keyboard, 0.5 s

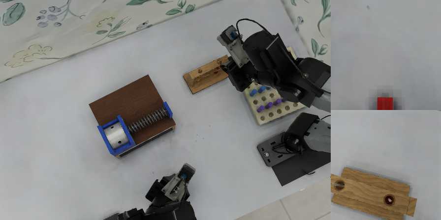R 163 770 308, -44 77 46, 73 0 68, 28. L 36 880 11, 38 73 56, 83 0 -56, 34. Camera 899, 0 97 23, 100 0 0

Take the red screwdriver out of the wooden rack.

R> x1 L> f1 x1
